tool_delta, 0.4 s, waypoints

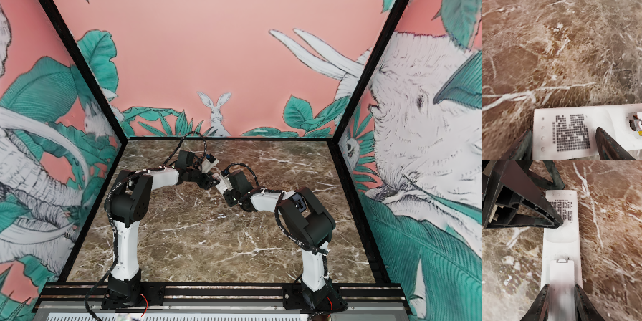R -47 842 508, -40 74 54, 80 0 60, 26. L -122 853 592, 68 65 34, 56 -17 -81, 64. Camera 880, 0 77 63, 100 0 0

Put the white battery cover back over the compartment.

R514500499500507500513 L500500500500500500499
